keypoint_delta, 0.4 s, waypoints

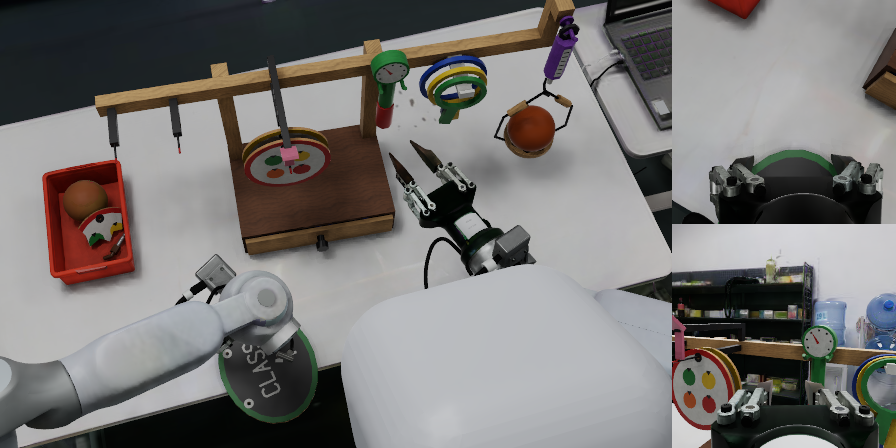R 98 1034 618, -55 3 83, 83 0 55, 36. L -162 1290 450, -19 95 26, 72 -4 69, 85. Camera 1314, 0 90 44, 100 0 0

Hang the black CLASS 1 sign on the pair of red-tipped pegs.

R500500500496500498504500502 L444484439556469509588517549
